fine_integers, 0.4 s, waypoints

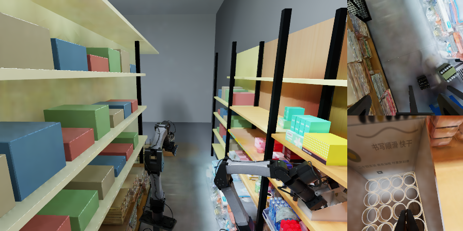R 12 -538 33, 17 -76 -63, -98 -20 -2, 3. L 270 278 43, 47 1 -88, 0 -100 -1, 92. Camera -841 -213 574, 91 37 -21, 38 -93 0
1187,-53813,3267,18818,-15466,9158,268,26996,27780,4268,-30364,18,-7532,9200

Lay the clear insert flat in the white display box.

1159,-54183,2324,18781,-15366,9132,224,26986,27781,4275,-30362,22,-7531,9200
